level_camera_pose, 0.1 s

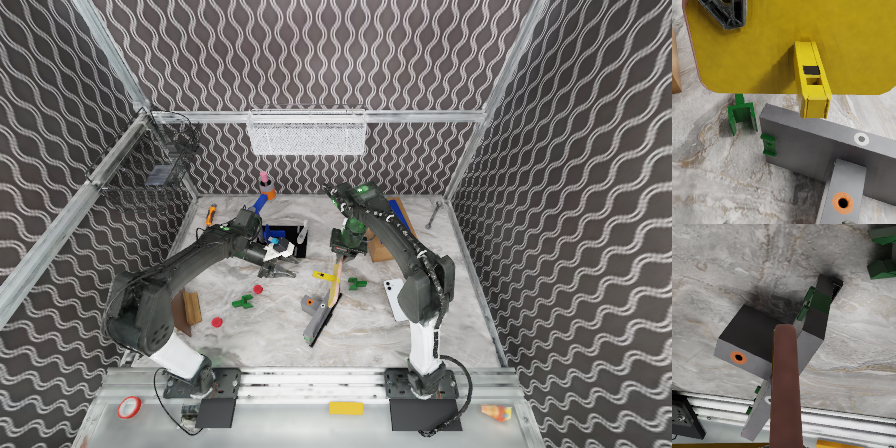R 17 675 391, -27 95 -18, 96 25 -13, 10. L -120 695 377, 87 47 -14, -15 -1 -99, 42. Camera 883, 0 79 62, 100 -1 0
R504669348473595482596525487010 L470674344587547486485499401042

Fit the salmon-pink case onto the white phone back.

R500670352467593483595532493000 L470667345591541491489501401042
